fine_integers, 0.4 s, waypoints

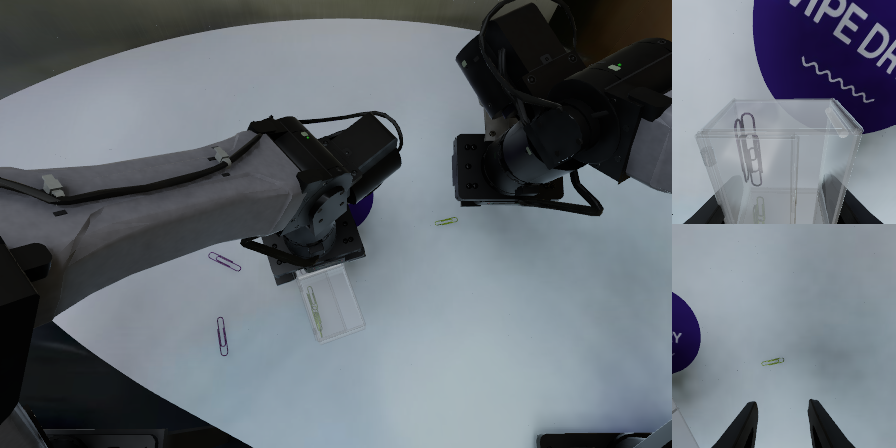R 300 -155 109, 26 2 -97, 1 -100 -2, 38. L 239 38 25, 1 -2 -100, 31 -95 3, 60. Camera 60 13 599, 37 0 -93, 0 -100 0
30032,-15516,10923,-30996,-59,-4031,3778,23929,3787,2501,30775,4917,164,5984

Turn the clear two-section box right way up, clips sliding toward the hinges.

29825,-15692,10813,-31177,48,-3958,3778,23532,4482,1619,31069,5517,-146,5606
